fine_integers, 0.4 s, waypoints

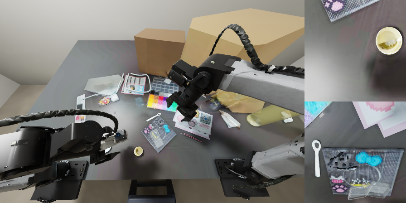R 224 -112 133, -11 20 -97, -77 -64 -5, 83. L 98 149 110, 15 -44 -88, -96 -28 -2, 71. Camera 51 3 541, 50 -1 -87, -1 -100 1
22393,-11233,13288,-27120,12620,2762,8349,9756,14879,11046,22435,-16915,5771,7088

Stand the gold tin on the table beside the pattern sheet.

21556,-11213,12631,-27306,12908,3287,8240,8000,13276,9597,21470,-17883,5302,7006
